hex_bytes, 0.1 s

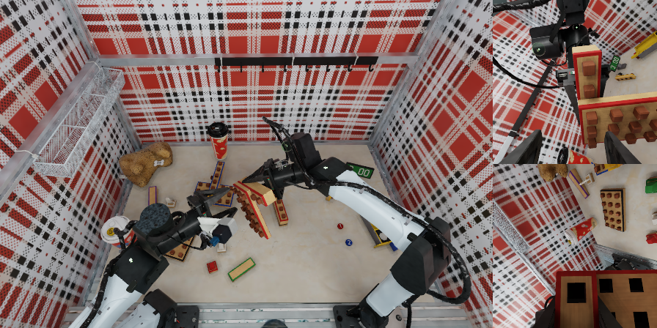R 3 595 414, -89 45 3, 39 80 -46, 31. L -47 541 331, 80 4 60, 27 87 -42, 59. Camera 899, 0 77 64, 100 1 0

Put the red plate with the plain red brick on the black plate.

80E7CF80B8127F27F5D068008008007FF8077FC5B6
